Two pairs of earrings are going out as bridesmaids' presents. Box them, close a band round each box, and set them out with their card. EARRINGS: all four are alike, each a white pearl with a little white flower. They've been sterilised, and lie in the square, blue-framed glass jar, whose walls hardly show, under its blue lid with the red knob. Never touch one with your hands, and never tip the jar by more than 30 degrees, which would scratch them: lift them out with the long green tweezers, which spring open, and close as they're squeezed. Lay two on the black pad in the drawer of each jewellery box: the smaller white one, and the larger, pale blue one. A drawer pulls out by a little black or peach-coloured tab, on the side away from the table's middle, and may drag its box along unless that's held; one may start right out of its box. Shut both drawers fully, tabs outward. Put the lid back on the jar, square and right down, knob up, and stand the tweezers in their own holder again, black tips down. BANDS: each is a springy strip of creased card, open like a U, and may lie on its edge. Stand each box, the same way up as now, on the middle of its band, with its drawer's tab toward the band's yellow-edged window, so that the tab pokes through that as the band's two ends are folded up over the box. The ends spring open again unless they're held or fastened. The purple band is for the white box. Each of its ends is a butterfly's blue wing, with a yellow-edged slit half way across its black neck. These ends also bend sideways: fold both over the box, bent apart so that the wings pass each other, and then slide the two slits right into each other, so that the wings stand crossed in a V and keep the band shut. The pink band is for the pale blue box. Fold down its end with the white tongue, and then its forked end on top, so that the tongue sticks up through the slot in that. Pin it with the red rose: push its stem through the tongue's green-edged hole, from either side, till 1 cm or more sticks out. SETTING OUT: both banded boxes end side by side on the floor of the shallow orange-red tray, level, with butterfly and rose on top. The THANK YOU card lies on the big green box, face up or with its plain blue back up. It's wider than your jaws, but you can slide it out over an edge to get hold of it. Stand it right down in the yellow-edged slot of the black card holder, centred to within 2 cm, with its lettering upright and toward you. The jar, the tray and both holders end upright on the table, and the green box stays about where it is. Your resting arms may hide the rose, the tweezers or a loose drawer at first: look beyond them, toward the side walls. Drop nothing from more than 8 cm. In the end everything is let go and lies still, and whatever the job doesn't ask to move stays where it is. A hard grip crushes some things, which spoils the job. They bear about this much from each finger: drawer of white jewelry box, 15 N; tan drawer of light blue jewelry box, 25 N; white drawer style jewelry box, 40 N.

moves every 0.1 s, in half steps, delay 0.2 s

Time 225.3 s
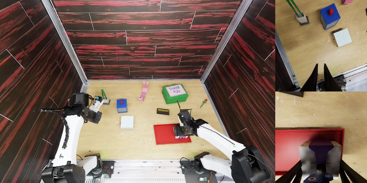C550 R572714336500596527600499504078 L437676346515591538593500464017

R496504499499498502500
R498504499
R499504498
R499504498
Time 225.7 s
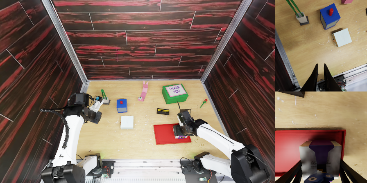C550 R571714336499596527600500505078 L437676346515591538593500464017

R499504498
R499504498
R499504498
R499504498
R501504498
R501504498
R501504498
R501504498
R503504497
R503504497
R501500498498500499516
R500496500500500500516
R500496500500500500510
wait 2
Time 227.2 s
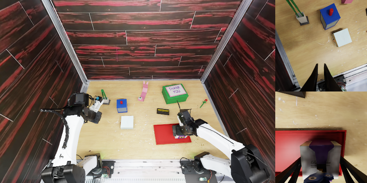C550 R571714336499596527600500505093 L437676346515591538593500464017

hold
hold
hold
hold
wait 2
